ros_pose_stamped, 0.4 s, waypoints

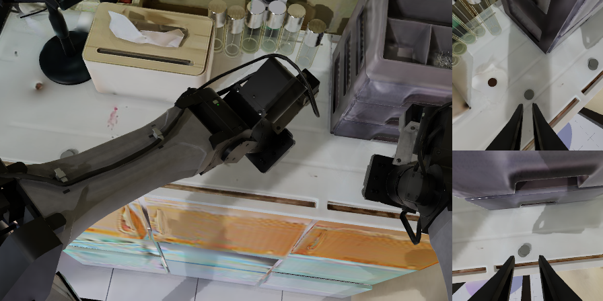R 273 -250 58, 42 -6 -91, -11 -99 2, 39. L 315 -58 72, 40 -36 -84, -67 -75 0, 16. Camera 2 12 706, 40 0 -92, 12 -99 6
right_pose: {position: {x: 0.2728, y: -0.2501, z: 0.0584}, orientation: {x: 0.975, y: -0.051, z: 0.214, w: 0.020}}
right_gripper: {position: 0.0393}
left_pose: {position: {x: 0.3149, y: -0.0575, z: 0.0718}, orientation: {x: 0.896, y: -0.342, z: 0.263, w: 0.101}}
left_gripper: {position: 0.0164}

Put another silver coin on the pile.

right_pose: {position: {x: 0.2699, y: -0.2463, z: 0.0423}, orientation: {x: 0.978, y: -0.042, z: 0.203, w: 0.010}}
right_gripper: {position: 0.0398}
left_pose: {position: {x: 0.3085, y: -0.0571, z: 0.0522}, orientation: {x: 0.902, y: -0.339, z: 0.249, w: 0.095}}
left_gripper: {position: 0.0153}
